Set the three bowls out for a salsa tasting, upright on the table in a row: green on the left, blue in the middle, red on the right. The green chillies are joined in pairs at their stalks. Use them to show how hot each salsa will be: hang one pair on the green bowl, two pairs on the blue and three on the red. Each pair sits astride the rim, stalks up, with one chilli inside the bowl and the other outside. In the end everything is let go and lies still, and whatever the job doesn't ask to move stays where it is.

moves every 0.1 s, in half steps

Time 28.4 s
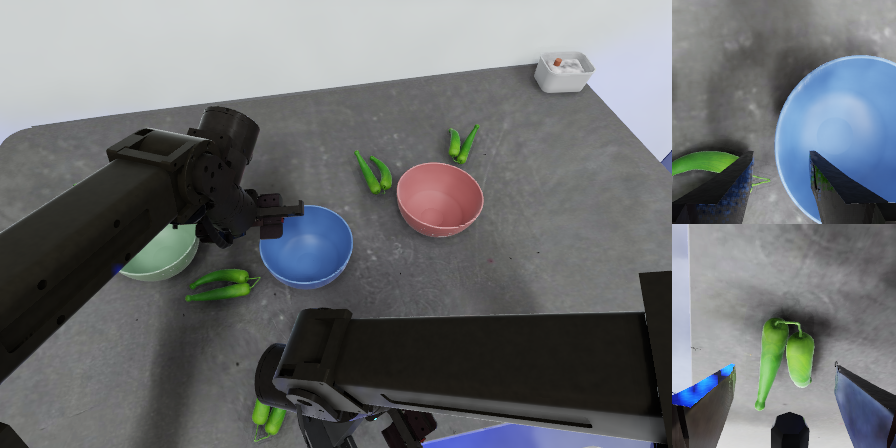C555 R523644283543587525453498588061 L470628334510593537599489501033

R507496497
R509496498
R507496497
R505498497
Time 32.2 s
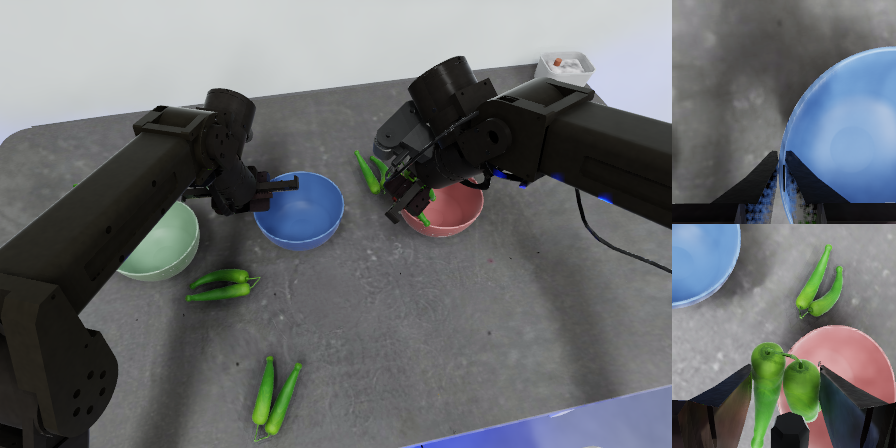C555 R526615349477583551570477568040 L467635351509593536599489501004

R484484582520542553490
R487504557518536544490
R488504530511520529490
R490492518507508516490
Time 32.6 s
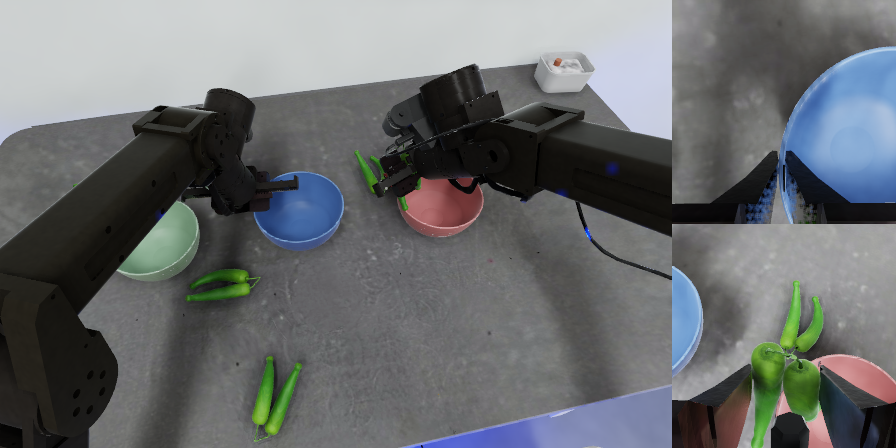C555 R524616357471573562584490553040 L467635351509593536599489501004

R493488513507502507490
R494492509505502505490
R495492507505502505490
R495492507
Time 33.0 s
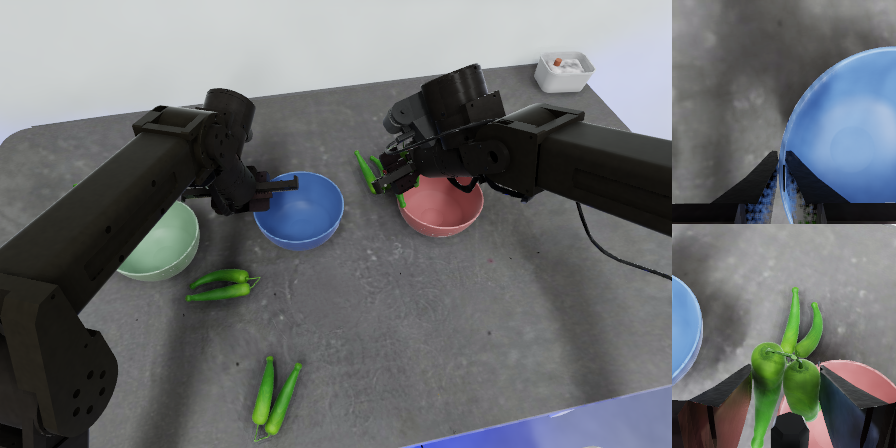C555 R524616358470571563585491552040 L467635351510593536599489501004

R497494505
R497494504
hold
hold
R500516502 L500508500
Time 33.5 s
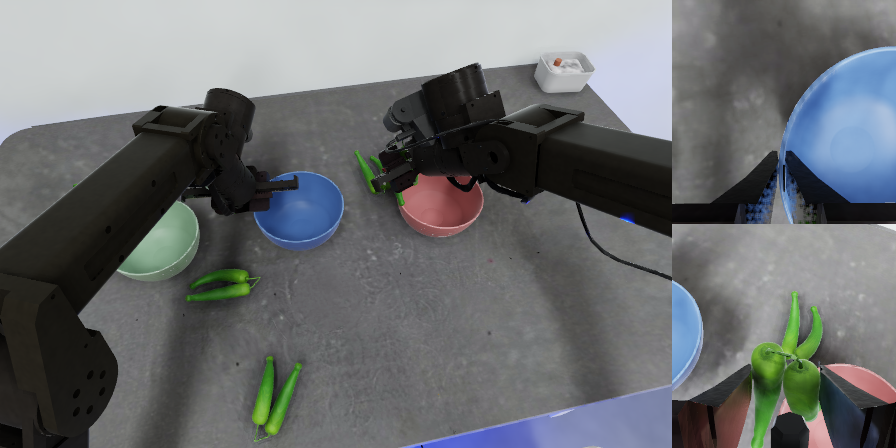C555 R523616359469570564585491551040 L467635351510593536599489501004

R500536502 L500518500
R500552498498496498490 L500522498
R501558496498494498490 L500520498
R504552493500486498490 L500516500
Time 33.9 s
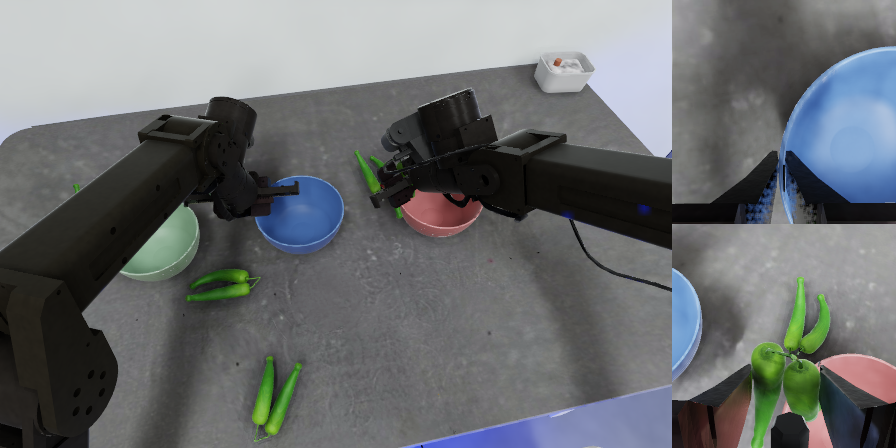C555 R524624358468571563584491553040 L467638351510593536599489501004

R506544489502478498490 L500516498
R506534491502480498490 L500512498
R506528491500484498490 L498508498
R503524495503490496490 L500504498500500500525
